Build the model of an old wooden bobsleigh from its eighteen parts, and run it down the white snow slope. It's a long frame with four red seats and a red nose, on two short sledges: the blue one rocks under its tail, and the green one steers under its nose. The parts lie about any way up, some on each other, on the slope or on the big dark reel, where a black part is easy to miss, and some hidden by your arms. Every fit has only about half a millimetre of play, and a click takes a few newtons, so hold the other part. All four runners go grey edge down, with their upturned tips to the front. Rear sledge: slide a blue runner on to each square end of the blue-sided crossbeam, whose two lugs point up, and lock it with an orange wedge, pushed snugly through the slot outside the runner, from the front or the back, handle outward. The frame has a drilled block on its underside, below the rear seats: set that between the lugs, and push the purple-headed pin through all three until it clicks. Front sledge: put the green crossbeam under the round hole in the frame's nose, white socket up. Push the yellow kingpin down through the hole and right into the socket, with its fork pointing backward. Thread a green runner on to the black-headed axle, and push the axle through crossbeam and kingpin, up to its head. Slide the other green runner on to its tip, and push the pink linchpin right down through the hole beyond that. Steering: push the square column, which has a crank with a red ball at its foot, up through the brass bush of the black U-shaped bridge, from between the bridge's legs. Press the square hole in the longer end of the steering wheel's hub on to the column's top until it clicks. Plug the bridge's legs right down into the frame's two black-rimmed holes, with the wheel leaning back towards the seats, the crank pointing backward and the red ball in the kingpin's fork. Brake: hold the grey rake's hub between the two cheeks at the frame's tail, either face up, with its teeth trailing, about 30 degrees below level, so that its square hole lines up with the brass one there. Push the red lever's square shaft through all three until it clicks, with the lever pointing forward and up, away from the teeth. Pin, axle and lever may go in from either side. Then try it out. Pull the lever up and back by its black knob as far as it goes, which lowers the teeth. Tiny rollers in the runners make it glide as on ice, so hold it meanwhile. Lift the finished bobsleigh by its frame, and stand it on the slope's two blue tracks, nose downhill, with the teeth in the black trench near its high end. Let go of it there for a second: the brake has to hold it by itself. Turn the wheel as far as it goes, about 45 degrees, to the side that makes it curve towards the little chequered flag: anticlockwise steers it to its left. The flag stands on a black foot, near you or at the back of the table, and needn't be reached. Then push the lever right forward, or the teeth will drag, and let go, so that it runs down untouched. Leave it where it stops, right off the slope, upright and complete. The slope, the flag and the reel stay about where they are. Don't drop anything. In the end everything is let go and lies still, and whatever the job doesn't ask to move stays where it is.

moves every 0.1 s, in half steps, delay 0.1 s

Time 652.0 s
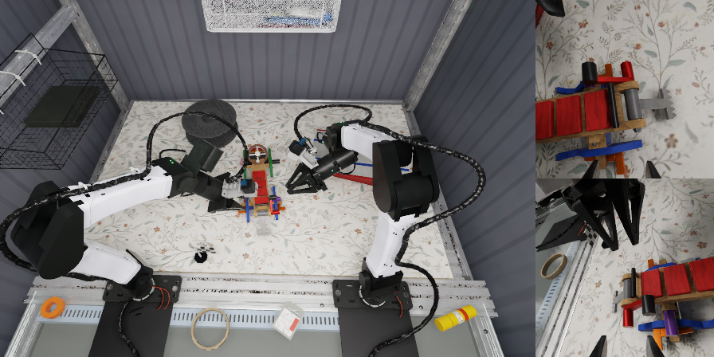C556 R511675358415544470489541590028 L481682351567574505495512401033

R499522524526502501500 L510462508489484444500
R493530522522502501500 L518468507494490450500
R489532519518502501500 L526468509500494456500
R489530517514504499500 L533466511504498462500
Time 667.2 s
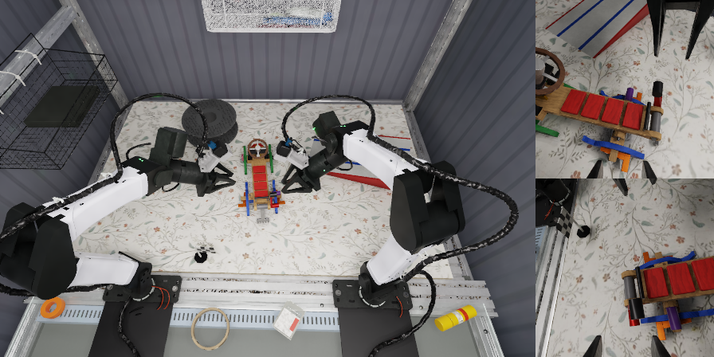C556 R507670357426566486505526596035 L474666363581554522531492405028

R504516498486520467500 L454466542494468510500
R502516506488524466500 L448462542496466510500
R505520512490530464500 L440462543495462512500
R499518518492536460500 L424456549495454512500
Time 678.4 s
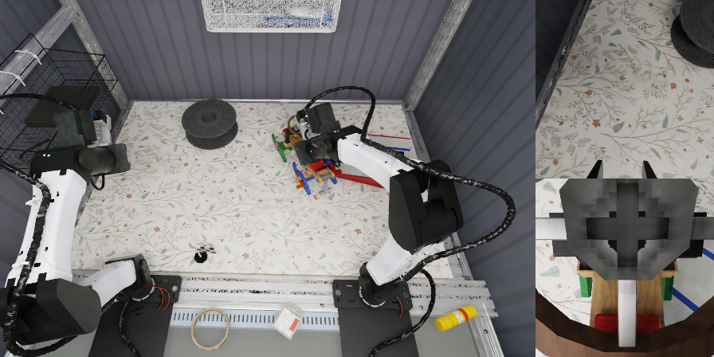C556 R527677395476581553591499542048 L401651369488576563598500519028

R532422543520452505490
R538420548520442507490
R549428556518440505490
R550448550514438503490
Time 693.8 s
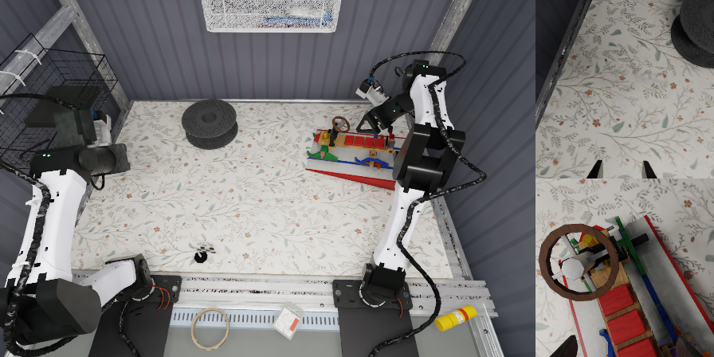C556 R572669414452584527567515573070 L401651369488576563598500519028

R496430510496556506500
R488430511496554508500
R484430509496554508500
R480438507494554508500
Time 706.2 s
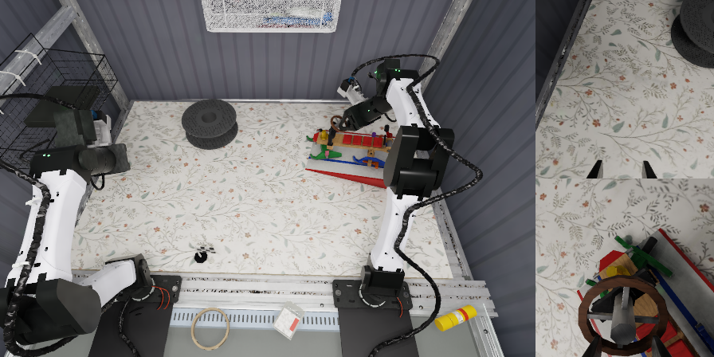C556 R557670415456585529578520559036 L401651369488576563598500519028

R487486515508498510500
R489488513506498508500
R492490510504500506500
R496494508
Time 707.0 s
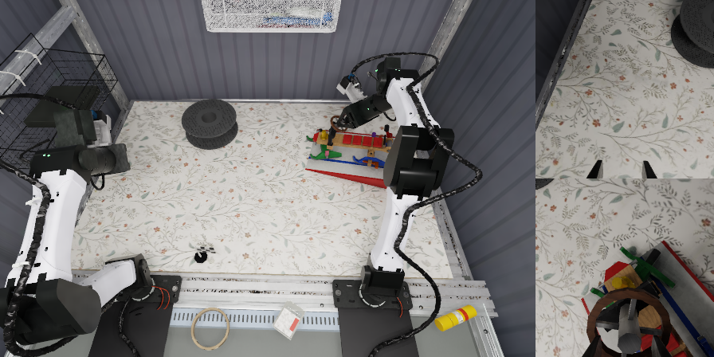C556 R555668416452582532576522561036 L401651369488576563598500519028

hold
hold
hold
R512488493
R523476487
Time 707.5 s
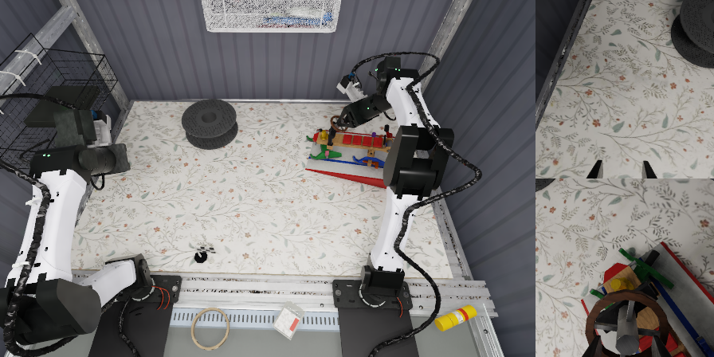C556 R556668417452582532577522560036 L401651369488576563598500519028

R533464480498504496500
R543460472496508492500
R541472472491516484500
R539482476489524474500
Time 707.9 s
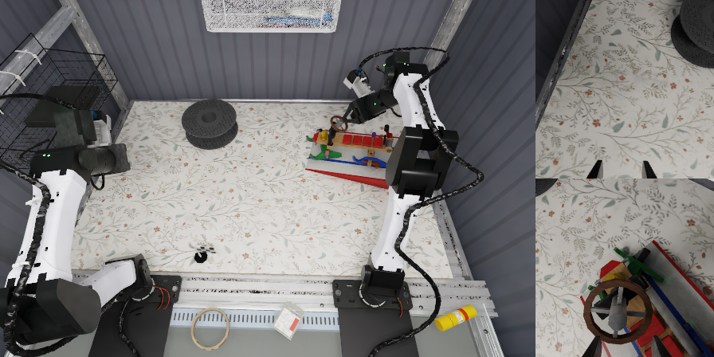C556 R560663416453582534579521558036 L401651369488576563598500519028

R543486480489532468500
R551480482490538464500
R551472484494542462500
R551466486498544462500
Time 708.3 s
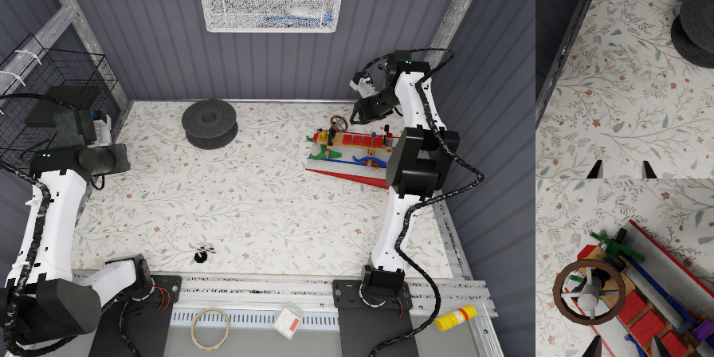C556 R567665415468589533588515544036 L401651369488576563598500519028

R553462486502546460500
R559464485504548460500
R561470487508550460500
R561476487508550462500
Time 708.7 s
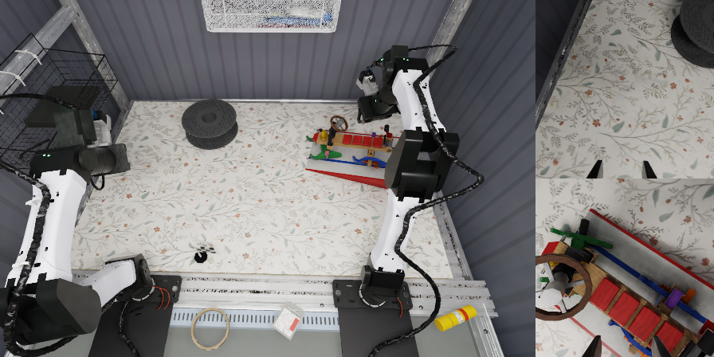C556 R573663415490593535597501525036 L401651369488576563598500519028

R561480487512550463500
R562478491514550463500
R560476489518550463500
R560470491522548463500
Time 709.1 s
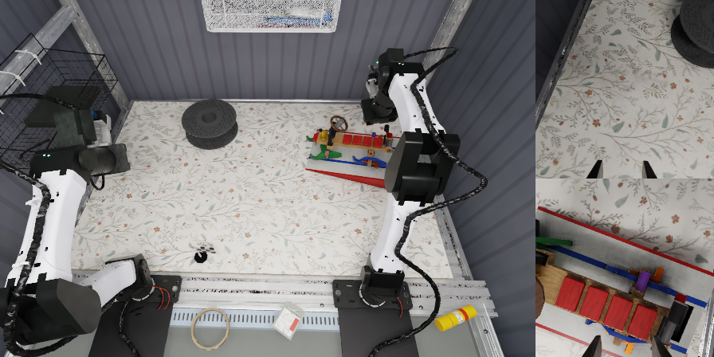C556 R579665413509593535599488506036 L401651369488576563598500519028

R556470491524544465500
R554470494525542467500
R548474500523534473500
R542480502521526477500
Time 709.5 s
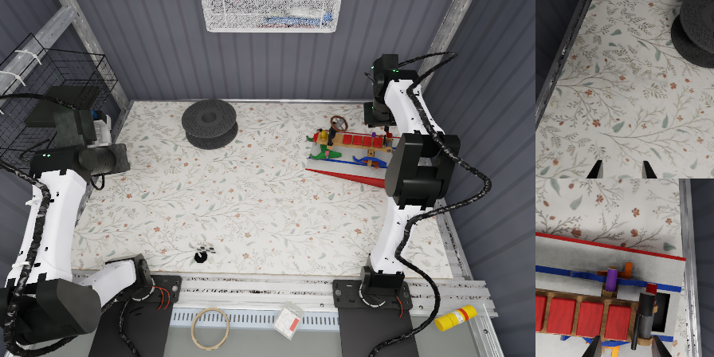C556 R586666412530588535595474484036 L401651369488576563598500519028

R536482500517520481500
R532482499515516483500
R528476499515512485500
R526478499513510487500
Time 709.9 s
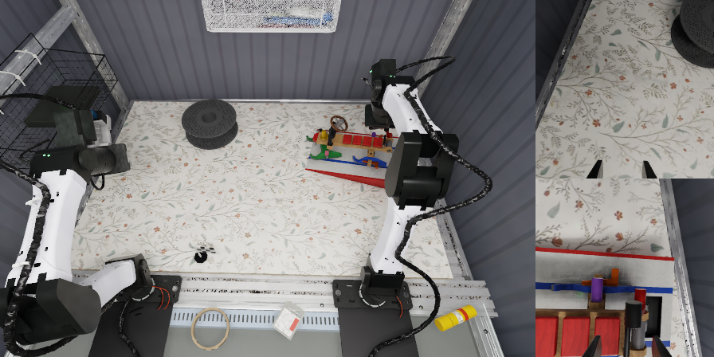C556 R589668413537586536592470476036 L401651369488576563598500519028

R524480497511508487500
R522482499509506488500
R520480497510506490500
R518478495508506490500
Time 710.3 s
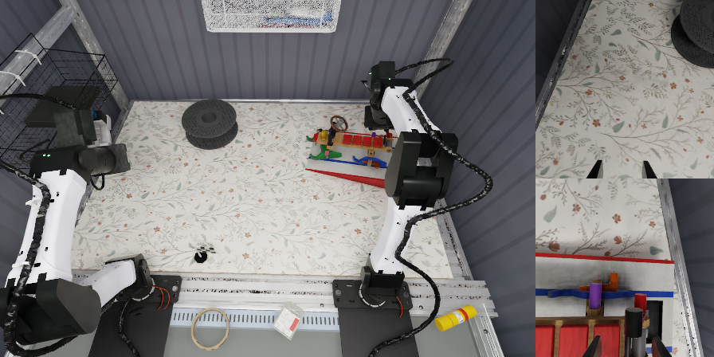C556 R590670414538585537592469475036 L401651369488576563598500519028

R518478493508506490500
R518478491506506490500
R518478491506506490500
R518478491506506490500
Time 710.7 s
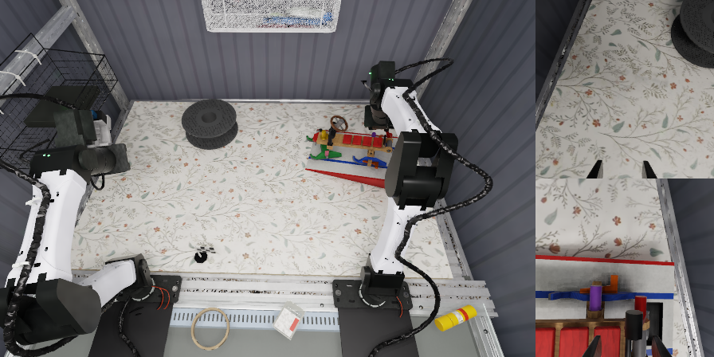C556 R590670414539584538592469475036 L401651369488576563598500519028

R516478491506506492500
R512480493506504494500
R508484498506502496500
R506494500
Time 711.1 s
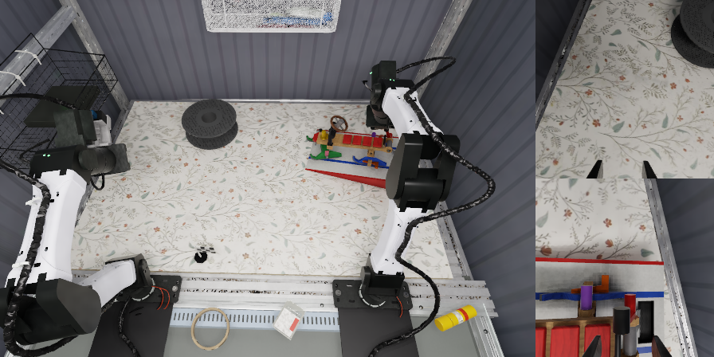C556 R592667413542582539590466472036 L401651369488576563598500519028

hold
R500506500
R498506500
R498506500
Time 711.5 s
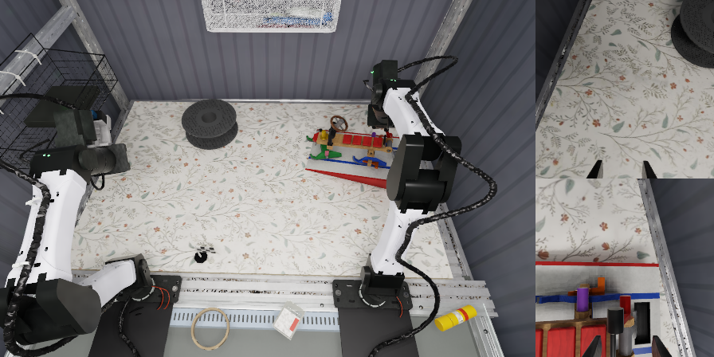C556 R592666413543581540590466471036 L401651369488576563598500519028

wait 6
R494506502496498494500
R490508504496498490500
R492512506493498484500
R492516508491498480500
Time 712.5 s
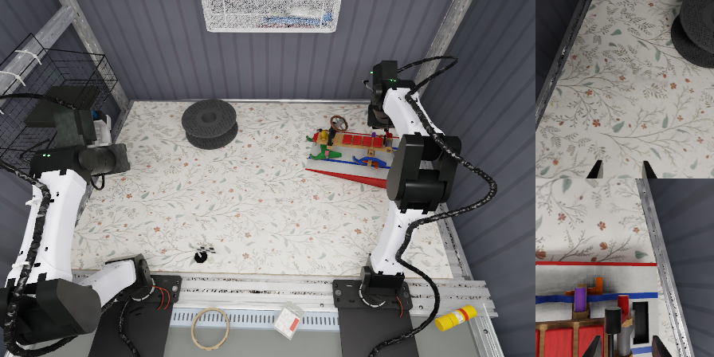C556 R593666413544581539589465471036 L401651369488576563598500519028

R492520510491498478500
R494526510489498476500
R496524510491500478500
R496522508491500480500
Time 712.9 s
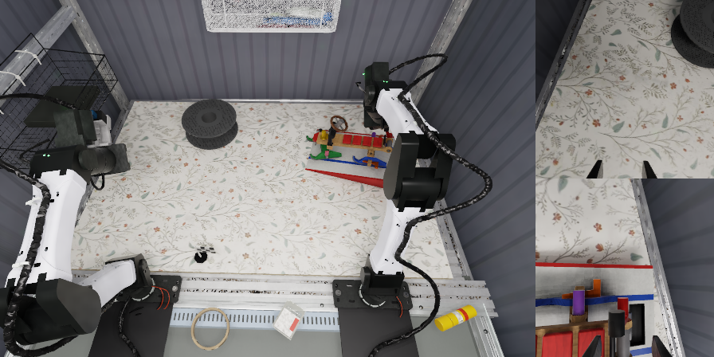C556 R592667414551577538586457472036 L401651369488576563598500519028

R504524506491500484500
R510528506491500488500
R508526506494500492500
R508530506494500494500
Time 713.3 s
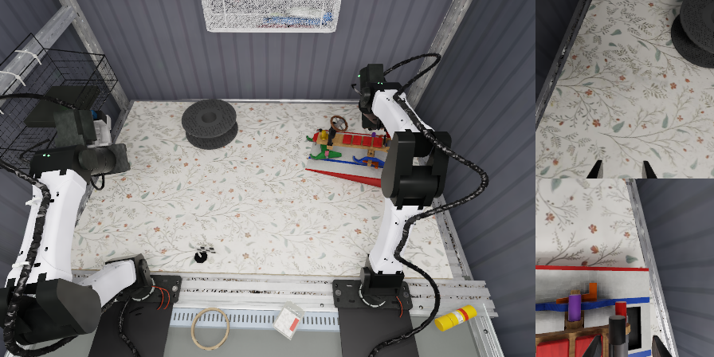C556 R592668415556574537583452472036 L401651369488576563598500519028

R508530508494500496500
R510534510494500496500
R510536510492500496500
R510534508492500496500
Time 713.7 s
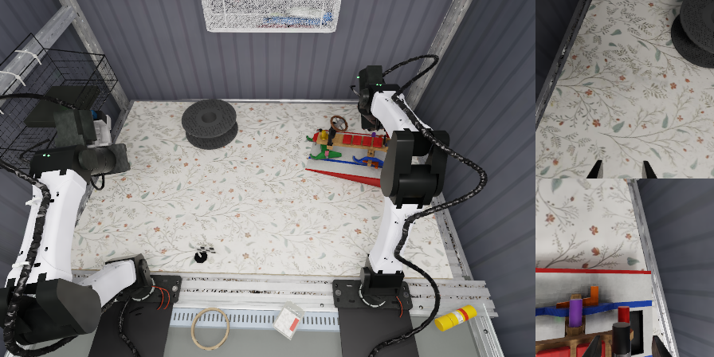C556 R592669416556574538583451473036 L401651369488576563598500519028

R510530506494500496500
R508524504494500496500
R506520502494500496500
R506520500494500496500
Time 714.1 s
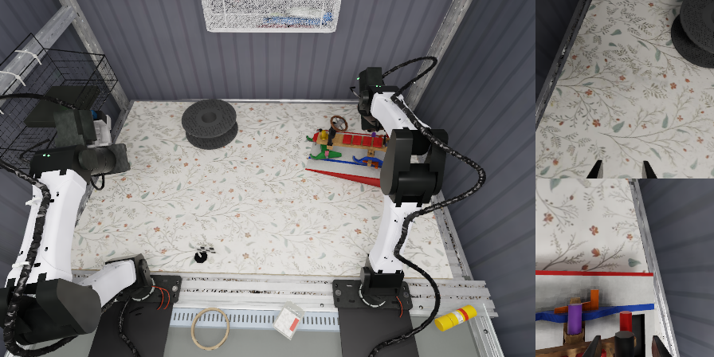C556 R593671417556574537583451473036 L401651369488576563598500519028

R506520500494500496500
R506520500494500496500
R506518500494502498500
R504512498
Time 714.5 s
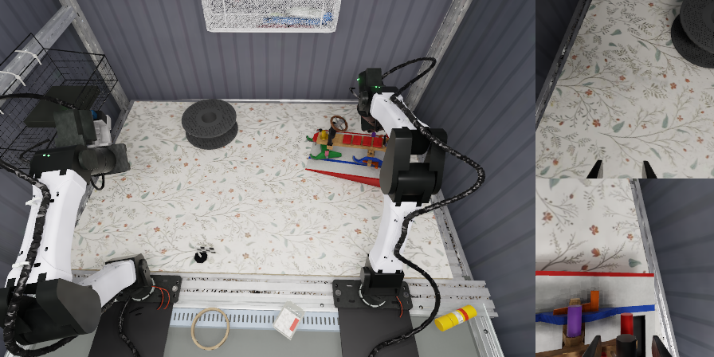C556 R593672417556574537583450474036 L401651369488576563598500519028

R504504498
R502496498
R500494498
R500494498
R500494500
R500494500
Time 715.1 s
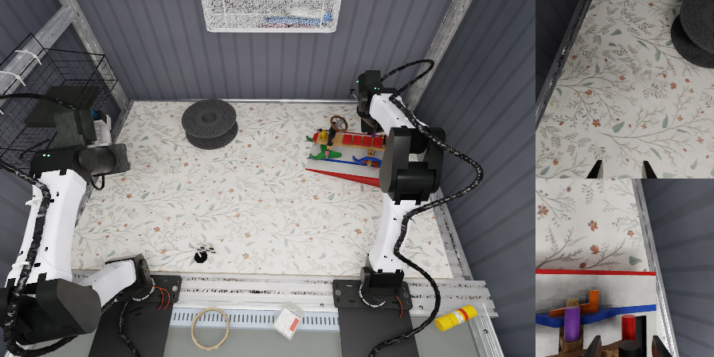C556 R594674417557574535582449474036 L401651369488576563598500519028

R500494500
R498494502
R498494502
R498494504
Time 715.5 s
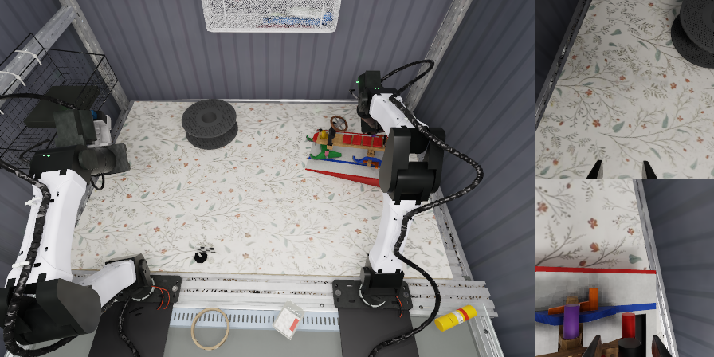C556 R594674416557574534582449475036 L401651369488576563598500519028

R500494502
R498496502
R500498500502500500464
R500498500502500500464
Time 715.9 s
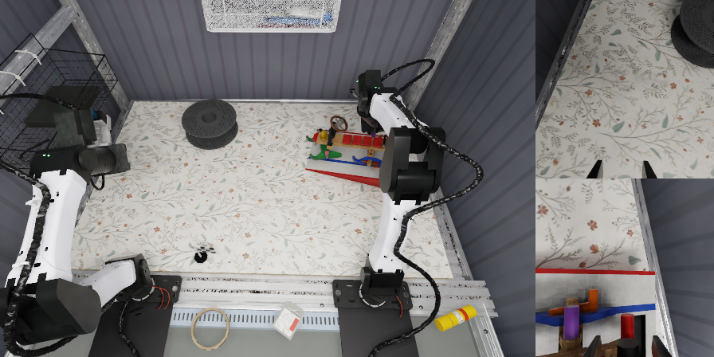C556 R594674417557574535582449474025 L401651369488576563598500519028

R500498500502500500487
R498498500500498500488
R498498500500498500488
R498498500500500500488
R500498500
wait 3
R494500502
R488502505500498500490
R482508505
R480514507
R476520507497500488490
R474526507493500476490
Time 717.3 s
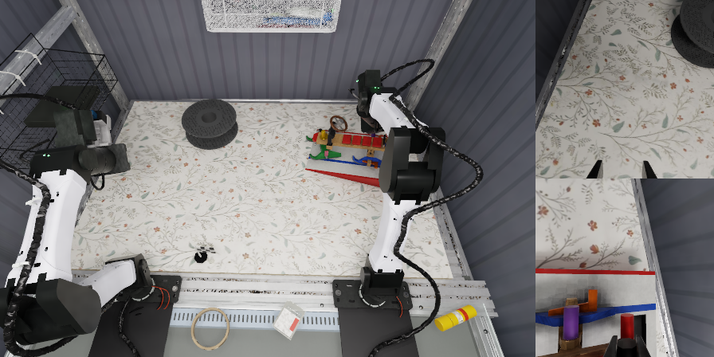C556 R594674417558574535582448474013 L401651369488576563598500519028

R474536509491500468490
R478542509488502466490
R492542506491502474490
R502542502493504482490
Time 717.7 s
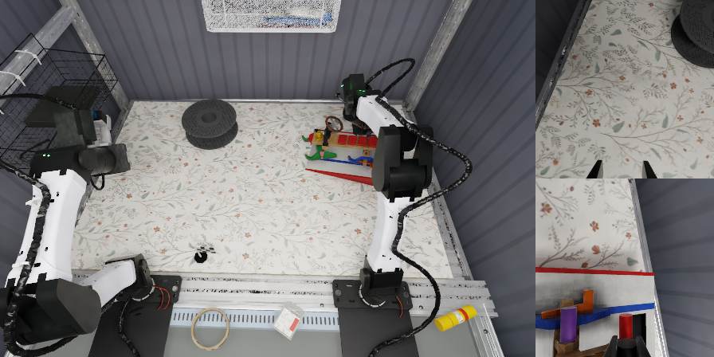C556 R589675418567566534574437477013 L401651369488576563598500519028

R508548502494504490490
R512550499494504494490
R512552499494504496490
R512554499494502498490
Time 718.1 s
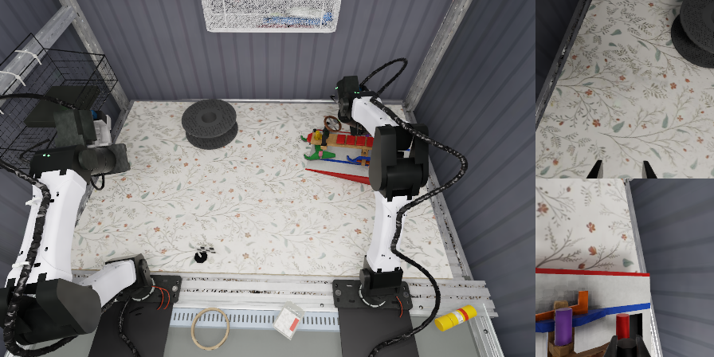C556 R589675418570563533571433477013 L401651369488576563598500519028

R510554502494502498490
R508554502
R506554502
R506554502496502502490
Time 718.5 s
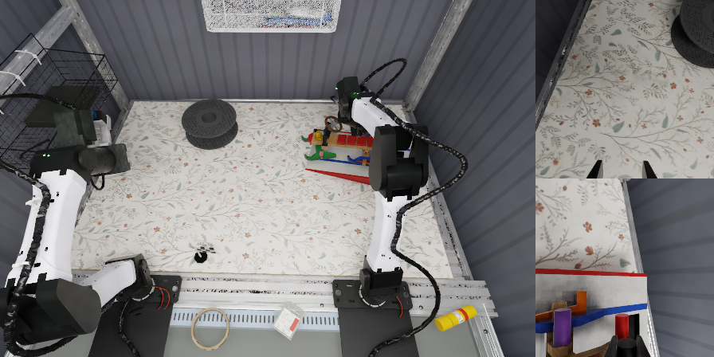C556 R589675418571562533569432478013 L401651369488576563598500519028

R502548502
R496540504496502504490
R496532502496502504490
R496524502
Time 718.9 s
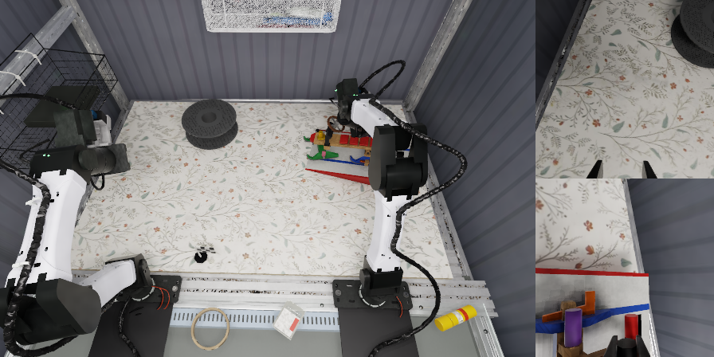C556 R589676418572561533569431478013 L401651369488576563598500519028

R496520502
R496520502
R496520502
R496520502
R496520502
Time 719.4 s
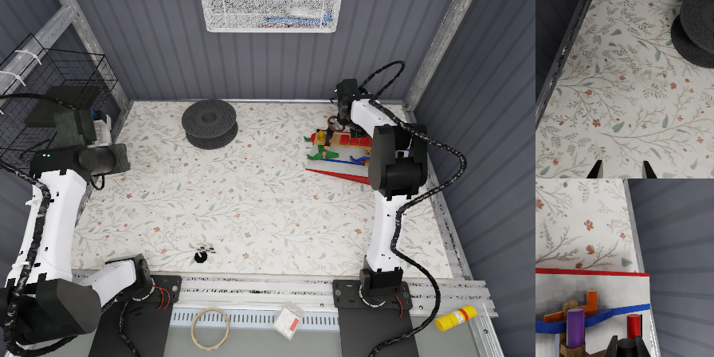C556 R589676418572561533569431478013 L401651369488576563598500519028

R496520502
R496516502
R496508500
hold
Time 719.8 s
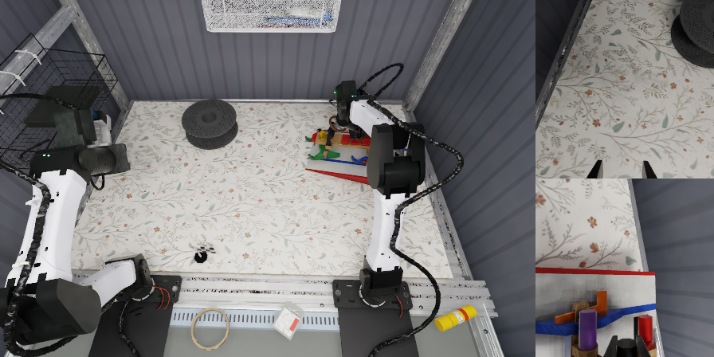C556 R589679418572562531569432478013 L401651369488576563598500519028

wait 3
R500496500
R500496500
R500496500
R500496500
R500496500
R500496500
R500496500
R502496500
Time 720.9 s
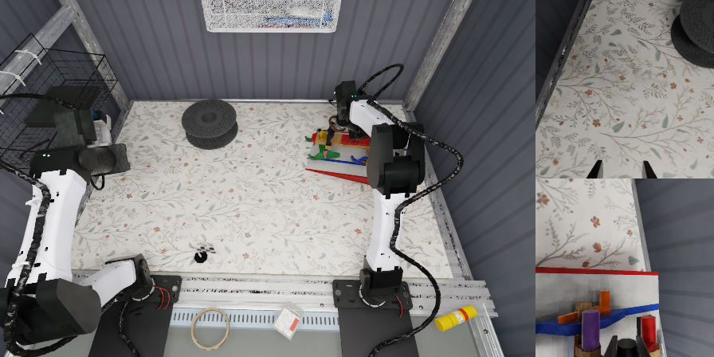C556 R589680418571563531570432478013 L401651369488576563598500519028

R502496500
R502496500
R502496500
R502496500
R502496500
hold
R502496500
hold
R502496500
R502496500500500500518
R502496500500500500518
R500484498500500500515
R500474498
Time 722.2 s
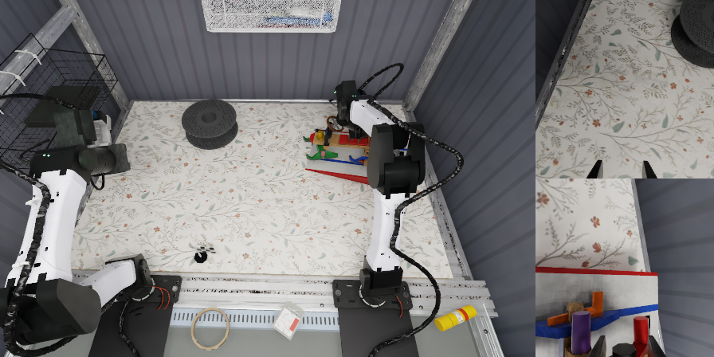C556 R589679418571563531570432479030 L401651369488576563598500519028

R500448496
R502426496
R502406498
R504398494
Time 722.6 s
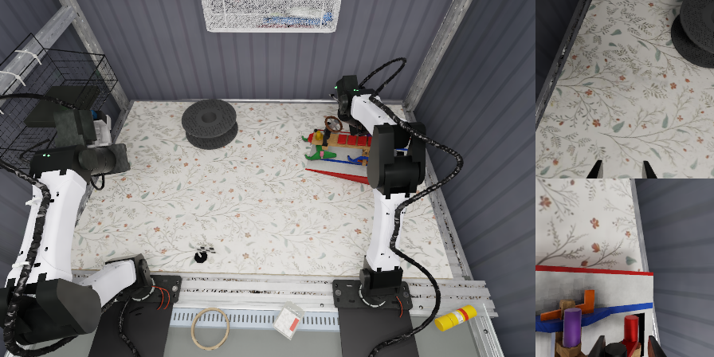C556 R588674419569565531572433480030 L401651369488576563598500519028

R505388488
R507386480
R507416478496502494500
R507458478494502494500
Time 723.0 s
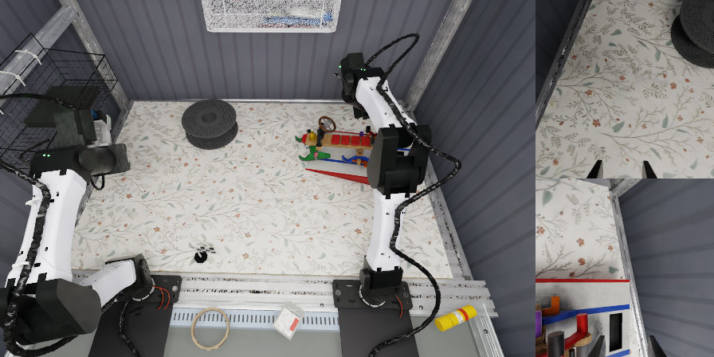C556 R588660421569564534572434477030 L401651369488576563598500519028

R505500476488502495500
R505504482490502494500
R505502488494502496500
R504500492
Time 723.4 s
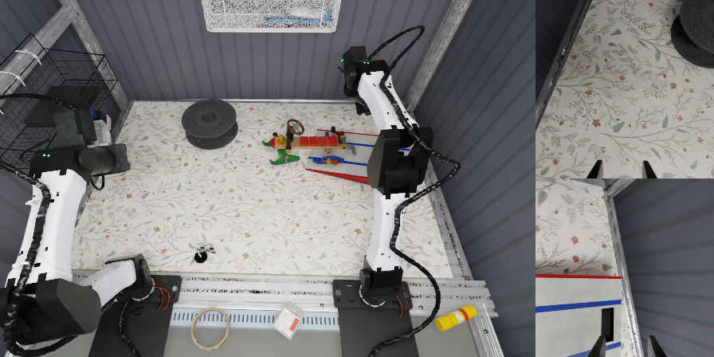C556 R588654419569564533572434478030 L401651369488576563598500519028

R504498494
R504498496
hold
hold
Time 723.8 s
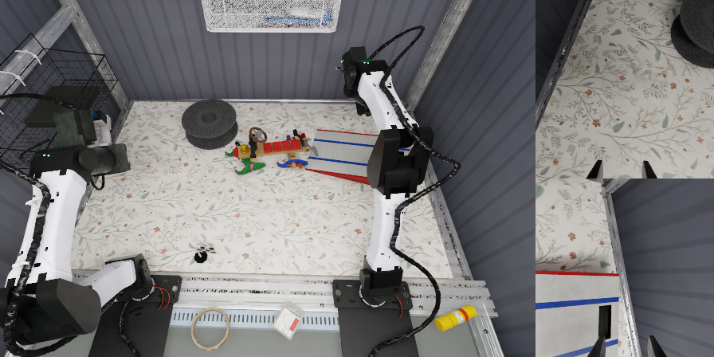C556 R589654418570564531571432479030 L401651369488576563598500519028

hold
hold
hold
hold
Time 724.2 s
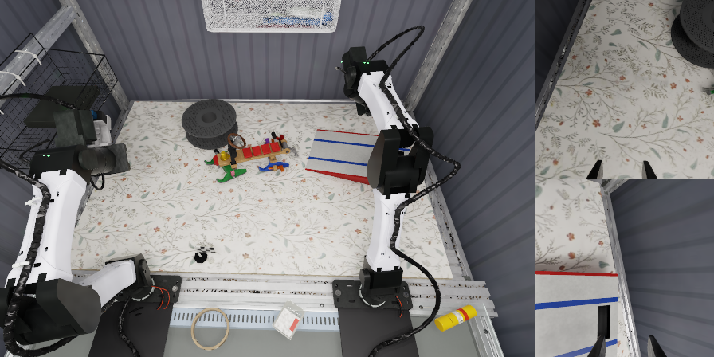C556 R589654418571563531570432479030 L401651369488576563598500519028

hold
hold
hold
hold
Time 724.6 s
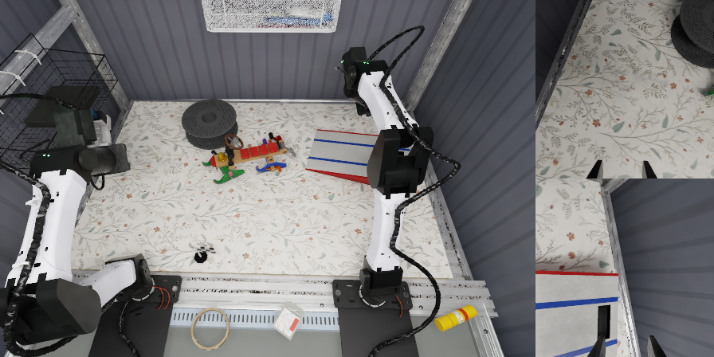C556 R589654418571563531570432479030 L401651369488576563598500519028

hold
hold
hold
hold
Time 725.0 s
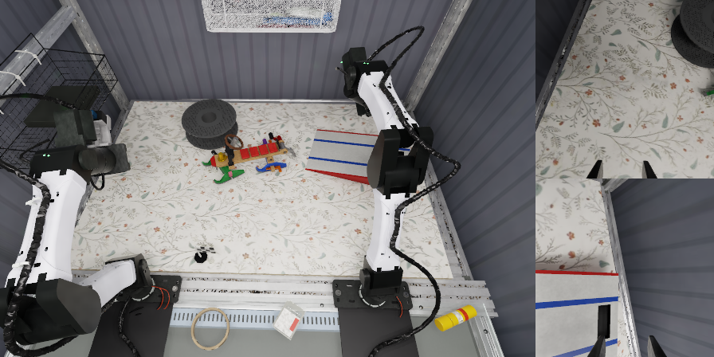C556 R589654418571564531570432479030 L401651369488576563598500519028

hold
hold
hold
hold
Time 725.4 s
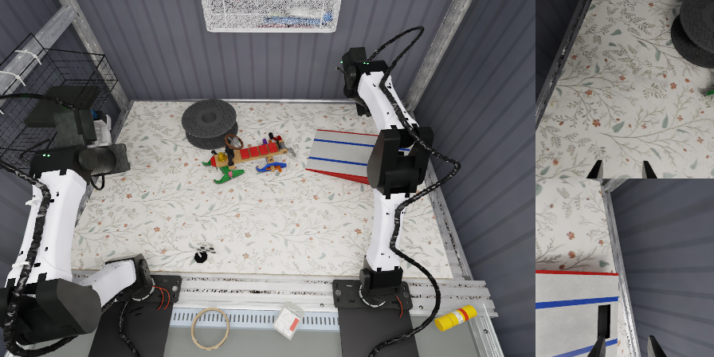C556 R589654418571564531570432479030 L401651369488576563598500519028

hold
hold
hold
hold
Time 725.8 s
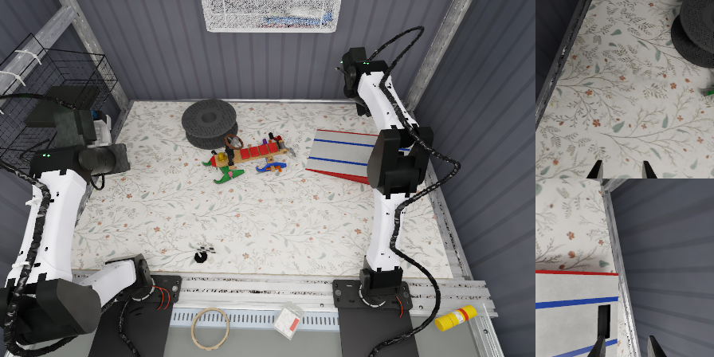C556 R589654418571564531570432479030 L401651369488576563598500519028

hold
hold
hold
hold
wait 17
done
